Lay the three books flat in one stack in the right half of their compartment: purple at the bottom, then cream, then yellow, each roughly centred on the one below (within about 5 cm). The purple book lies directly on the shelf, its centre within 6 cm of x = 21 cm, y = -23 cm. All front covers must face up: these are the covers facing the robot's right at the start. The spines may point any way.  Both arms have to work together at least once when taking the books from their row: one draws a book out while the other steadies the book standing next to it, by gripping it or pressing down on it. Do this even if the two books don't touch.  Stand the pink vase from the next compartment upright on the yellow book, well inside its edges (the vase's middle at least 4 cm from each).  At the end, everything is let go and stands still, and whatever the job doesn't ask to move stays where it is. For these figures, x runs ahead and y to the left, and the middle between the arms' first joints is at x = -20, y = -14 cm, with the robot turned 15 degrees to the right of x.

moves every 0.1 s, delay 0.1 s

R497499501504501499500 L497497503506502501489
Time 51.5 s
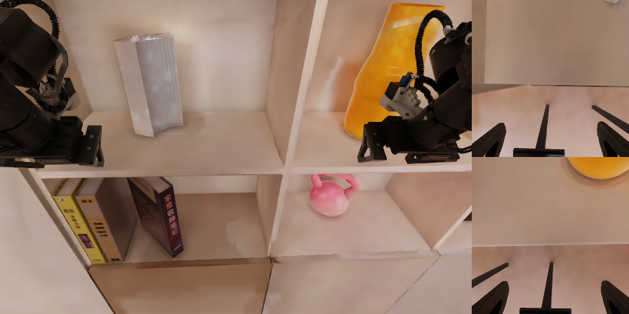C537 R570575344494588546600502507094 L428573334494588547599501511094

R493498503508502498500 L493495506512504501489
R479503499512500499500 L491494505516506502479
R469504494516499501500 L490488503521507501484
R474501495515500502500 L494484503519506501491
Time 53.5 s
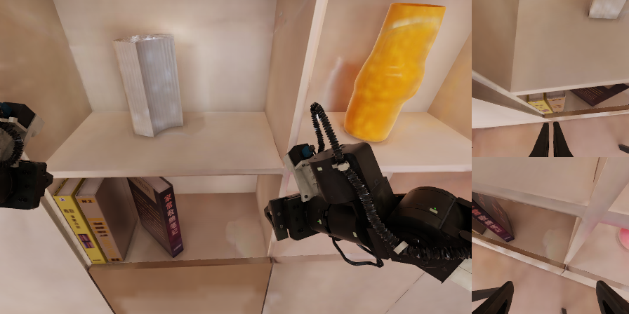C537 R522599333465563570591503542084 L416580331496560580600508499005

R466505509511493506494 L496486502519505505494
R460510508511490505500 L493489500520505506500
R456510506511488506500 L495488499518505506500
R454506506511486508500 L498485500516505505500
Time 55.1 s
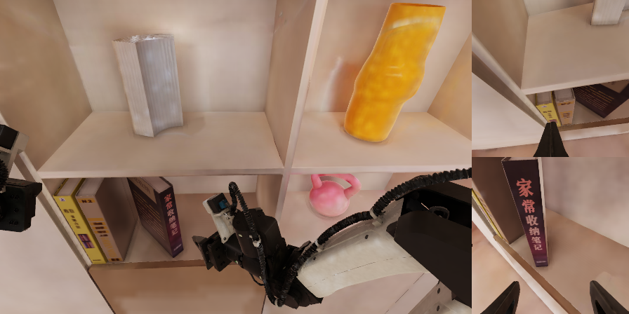C537 R481628340434537565570499572071 L412582329495546589599513499000

R456487511517492519500 L500488501504500501500
R464482507515493517500 L500489501504500501500
R471482505513494514500 L500491501503500501500
R475484503512495512500 L500492501503500501500
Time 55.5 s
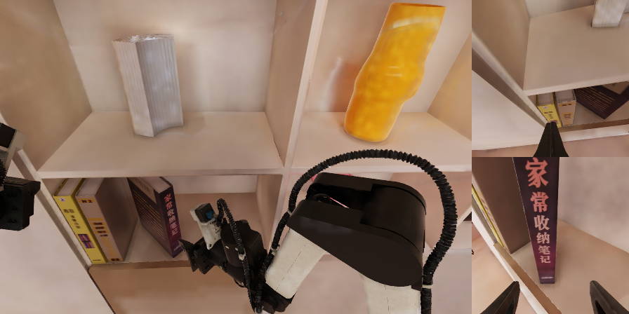C537 R472634343428525565567498574071 L412581329494545589599513500000

R477491502510495510500 L500492501503500501500
R482495499508495507500 L500492501503500501500
R485495500507496506500 L501492501503500501500
R487492500506496506500 L501492501503500501500
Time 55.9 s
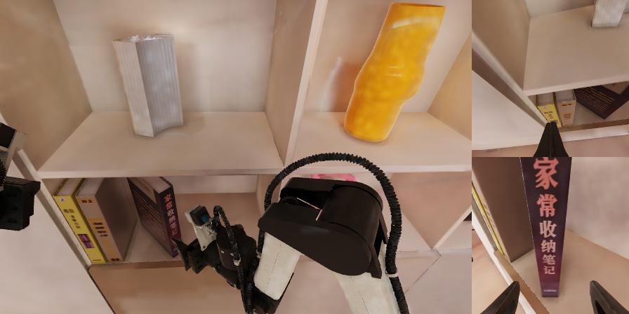C537 R468636345426518565566497575071 L412581329494545589599513500000

R487494500505496505500 L500493501
R489494499505497504500 L499494501
R493495499503498503500 L499494501
R497495499502498502500 L500494501
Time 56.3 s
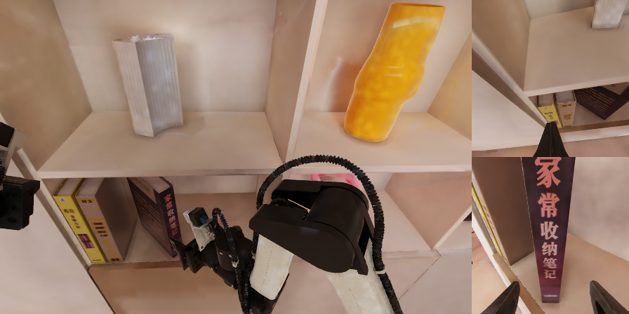C537 R466637346426516565566497575071 L412581329494544589599513500000

R500497499500499501500 L500494501
R500497499 L500494501
R500497499 L500494501
R500497498 L500494501
R499497498 L501494501
R499497498 L501494501
R499497498 L500495500
R499497498 L499496500
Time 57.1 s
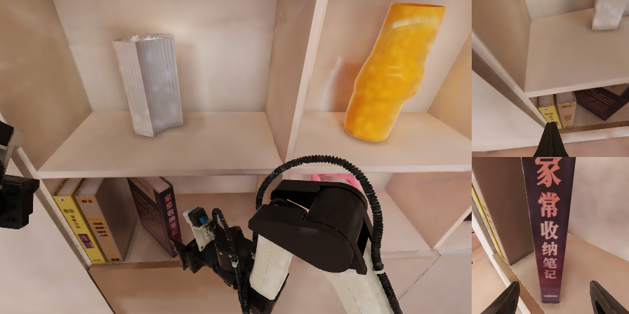C537 R466637346426516565566497575071 L412580329494544590599513500000

R499497498 L499496500
R500497498 L499497500
R500497498 L499497500
R500497498 L500497500
R499497498 L500497500
R499497498 L500497500
R499497498 L499497500
R500497499 L499497500
R500496499 L499497500
R494495503503500502500 L500497500
R489494507504499504500 L500497500
R481496514506499506500 L500497500
R474501520507499506500 L499497500
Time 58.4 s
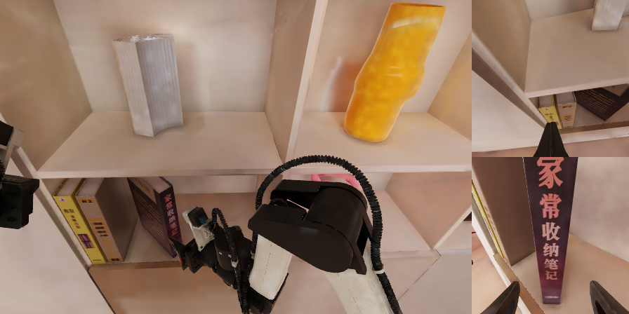C537 R465636346425514565565497576071 L412580329494544590599513500000

R473512520504498503492 L500497500
R475520521502498499492 L500497500
R478516521502499499492 L500497500
R480515522501500499500 L499497500
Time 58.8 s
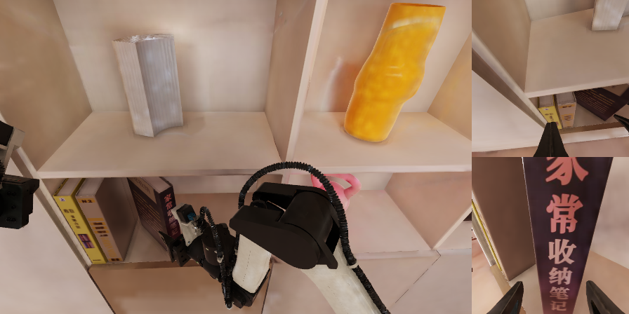C537 R456638352423508564564498577063 L412580329494544590599513500000

R486516517 L499497500
R490517513 L499497500
R497509508501501499476 L500497500
R501499505502502501476 L500497500
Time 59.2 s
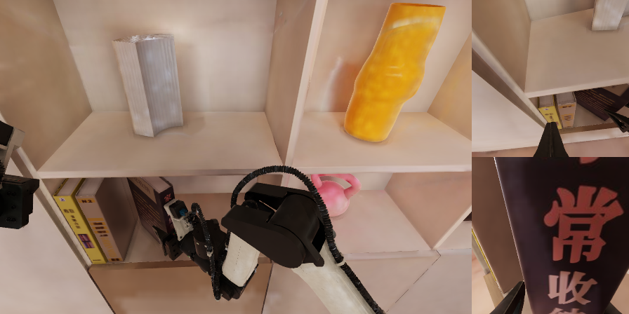C537 R451639356423507564564498577054 L412580329494544590599513500000

R502497504502502501460 L500497500
R502498504502502501461 L499497500
R503483504504501504483 L499496500
R505468503506501507484 L499496500
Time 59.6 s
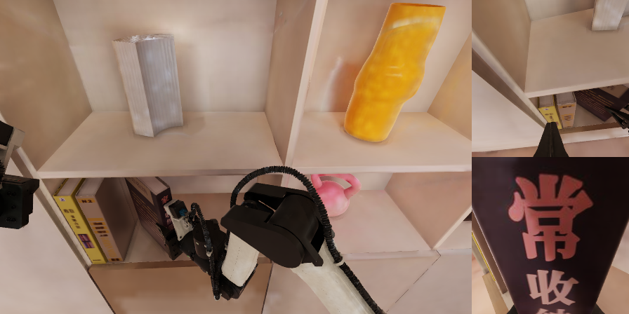C537 R451640356423507564564498577039 L412580329494544590599513500000

R506454503508500510484 L499495501
R516443504511504511490 L498496503505499502500
R523433506515507512490 L498497505507498503500
R523432508516508512490 L498499505507498503500
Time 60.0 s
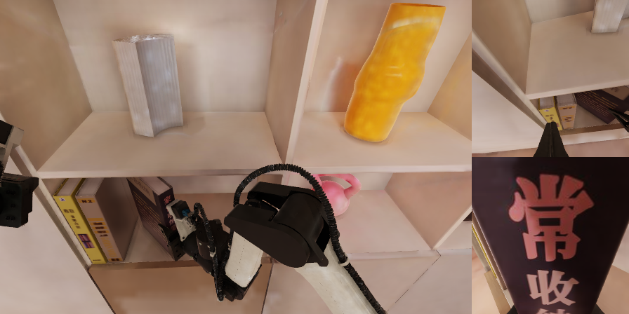C537 R455637354424507564564497577039 L412578330494541591599514500000

R517442505518510505490 L499518509506498503500
R511455502518512498490 L501531513506498503500
R510464499519514493490 L503543515506498504500
R509469498518514491490 L503542515507498504500
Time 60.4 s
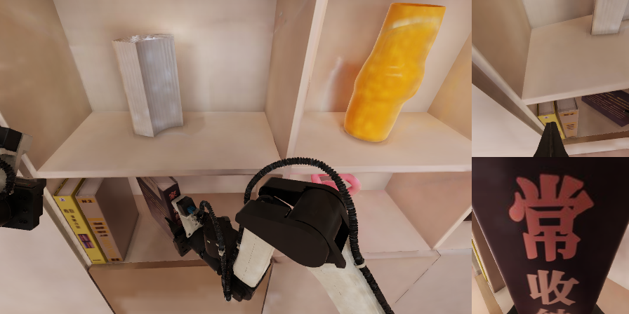C537 R459632355428504569568488572039 L413584332494536593599517500000

R507472497516512491490 L501533513508498504500
R509473499515512492490 L500531512506498504500
R511473501515512492490 L501532511504498504500
R511473500515512492490 L503537510502499504500
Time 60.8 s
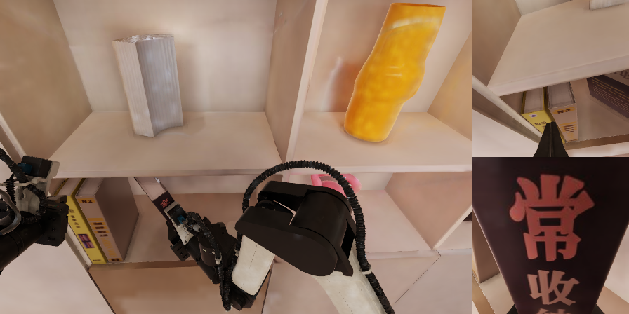C537 R461632353434507575570470564039 L415597336494533594598520500000

R513474498515513490490 L503539508501499504500
R514475497515514487490 L503539506500499504500
R516477497515515485490 L502531505501499503500
R517479498515515484490 L501526505502499502500
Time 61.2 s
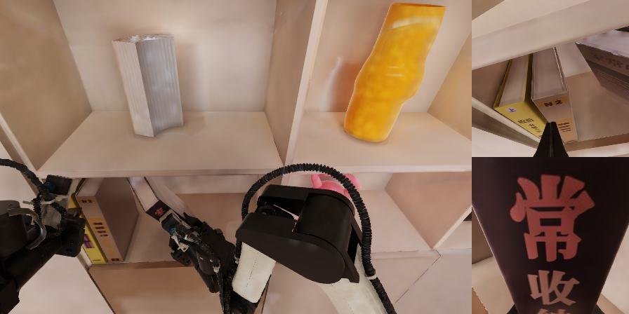C537 R464633351442510581568452555039 L417609338494534594598522498000

R519485500515515482490 L499523505501499501500
R520491501514515480490 L500522503500500500500
R515495505513515480490 L500513501
R511498508512515480490 L500504498
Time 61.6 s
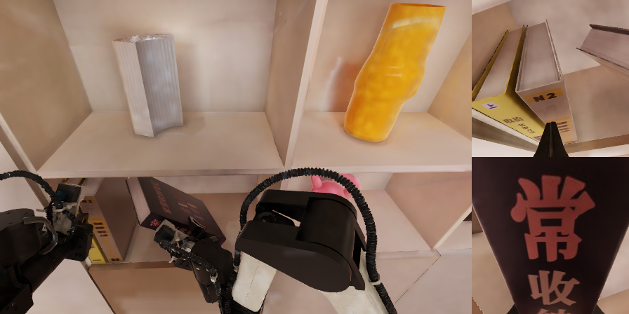C537 R469635350453513587560432542039 L417615340494535594597522498000

R510502511511515479490 L500504497
R509506513510515478490 L501504497
R513511516508515477490 L501505497
R516514518507516476490 L501506497
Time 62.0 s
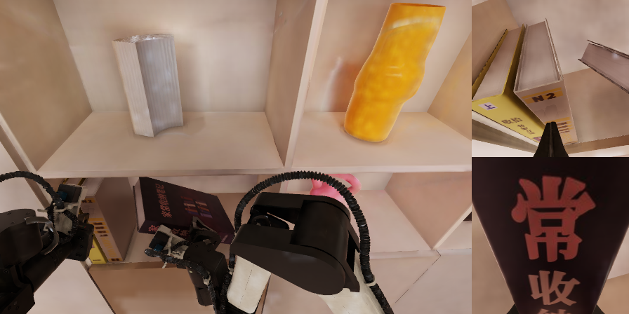C537 R473638352467515593544415529039 L417615340494534594597522498000

R516515518507516475490 L500506497
R516515518507516475490 L500506497
R517515516506516475490 L500506497
R519515516505516475490 L501506497
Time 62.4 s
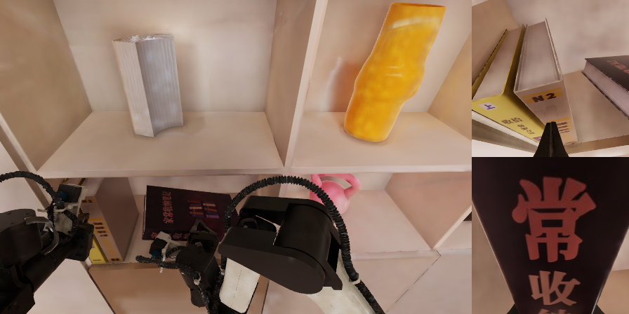C537 R477645355480518596523405522039 L417615340494534594597522498000

R519514516505516476490 L501506497
R519513516505516477490 L501506497
R515513517506514486490 L501505497
R512512518506511494490 L501506497
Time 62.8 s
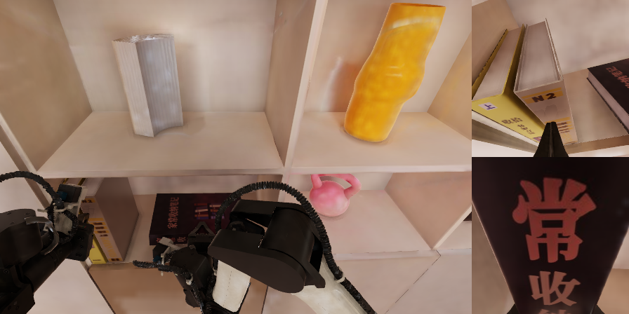C537 R480650358491518598505402519039 L417615340494534594597522498000

R505514516505506500490 L501506497
R500512513505503504490 L501506497
R497505511504502506490 L500506497
R496502507505502507490 L500506497
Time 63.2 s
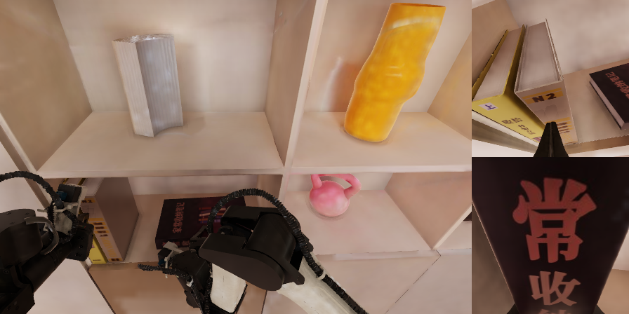C537 R482657360496518598497402518039 L417615340494534594597522498000

R497500505505504508490 L500506497
R500502504503503505490 L501506497
R503503502502503502490 L500506497
R504503501501503501490 L500506497
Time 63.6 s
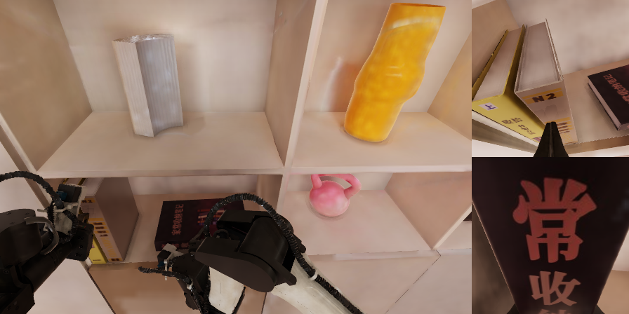C537 R481660361495517598499401517039 L417615340494534594597522498000

R505505501500502499490 L500506497
R506508500499502497490 L500506497
R507511499498502496490 L500506497
R507510499498502496490 L500506497
R506508499499502497490 L500506497
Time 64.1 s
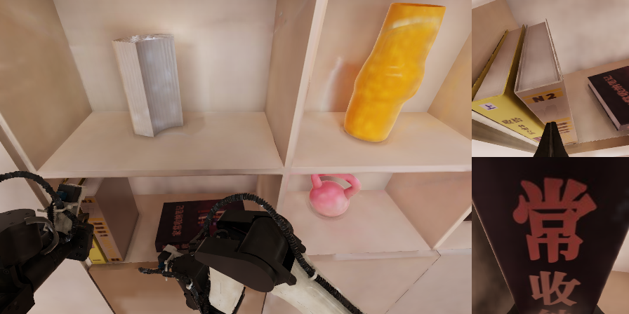C537 R481661361495519598496402518039 L417615340494534594597522498000

R505506500 L500506497
R505504500 L500507497
R505503500 L500507497
R505504500 L500507497
R505504500 L500507497
R504503500 L500508497
R504503500 L500508497
R504503500 L500508497
R504503500 L500508497
R504503500 L500508497
R504503500 L500508497
R504503500 L500508497
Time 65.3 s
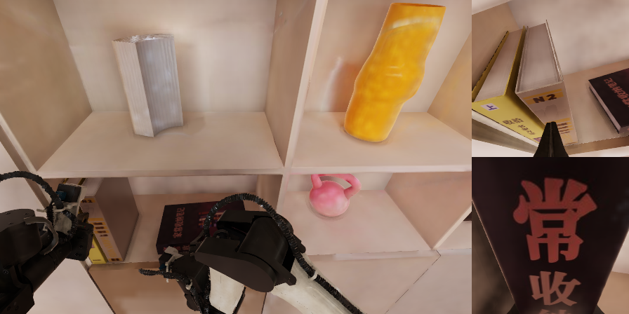C537 R482662360496520598494402519039 L417614340494534594597522498000

R504502501 L499508497
R504502501 L500508497
R503501501 L500508497
R503501501 L501508497
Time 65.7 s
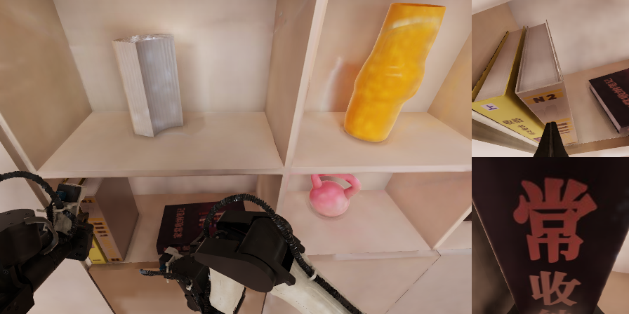C537 R482662360496520598494402519039 L417614340494534594597522498000

R503501501 L500508497
R503501501 L500508497
R503501501 L499508497
R503501501 L500508497
R503501501 L500508497
R502500501 L500508497
R502500501 L499508497
